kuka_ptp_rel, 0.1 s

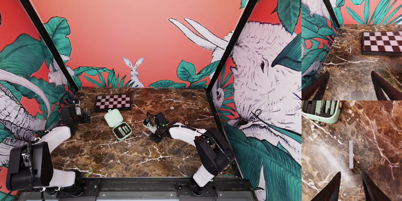R joints 35 94 50 -22 -8 -18, 280 -84 48, 24 35 -91, 80 -60 -1, 47. L joints 5 81 40 5 -5 5, 390 380 126, 76 21 -61, 18 -98 -12, 91. Camera -105 -49 869, 64 -2 -77, -1 -100 2

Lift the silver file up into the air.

R: PTP_REL {A1 -0.06, A2 0.13, A3 0.02, A4 -0.02, A5 -0.08, A6 -0.21}
R: GRIP(47.8)
